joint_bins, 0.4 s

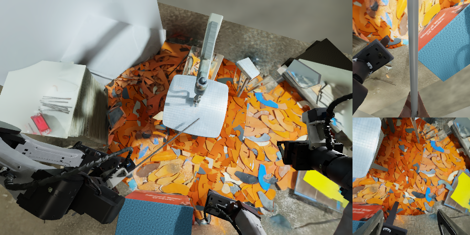R joints -12 75 93 -84 -11 -31, 263 -333 185, 43 10 -90, 35 -94 7, 75. L joints -97 65 66 -87 6 -65, -38 143 75, -12 -6 -99, -52 -85 11, 4. Camera 109 -34 655, 25 8 -97, 32 -95 0

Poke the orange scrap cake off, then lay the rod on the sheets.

132 118 108 127 111 61 159 183 139 126 137 131 226 0
